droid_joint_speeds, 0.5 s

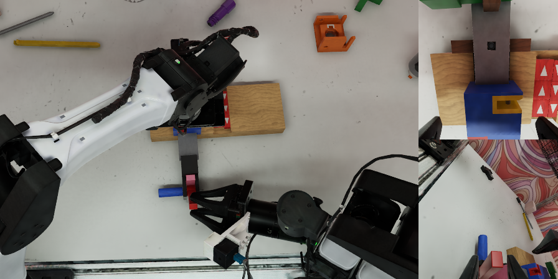R joints 56 101 1 86 -20 -53, 131 -15 77, 24 94 -22, 67 0 74, 30. L joints -49 117 92 -56 -11 -50, 303 8 72, 24 1 -97, 4 -100 0, 91. Camera 0 0 854, 31 -5 -95, -3 -100 4

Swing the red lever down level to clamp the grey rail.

[0.22, -0.67, 0.03, -0.84, 0.37, 0.03, 0.67, 0.00, 0.00, 0.00, 0.00, 0.00, 0.00, 0.00]
